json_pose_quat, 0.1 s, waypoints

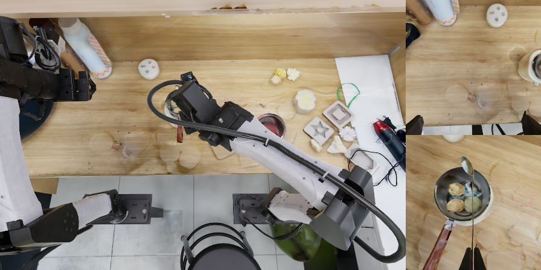R 269 -5 179, 54 24 -80, 39 -92 -2, 1. L 278 283 304, 48 -3 -88, -1 -100 3, 92. Camera -22 -38 796, 34 1 -94, 0 -100 -1
{"right": {"position": [0.269, -0.005, 0.179], "rotation": [0.070, -0.932, -0.184, -0.305], "gripper": 0.001}, "left": {"position": [0.278, 0.283, 0.304], "rotation": [0.015, 0.969, -0.001, 0.245], "gripper": 0.092}}

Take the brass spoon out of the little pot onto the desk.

{"right": {"position": [0.263, -0.013, 0.187], "rotation": [0.069, -0.919, -0.182, -0.344]}}
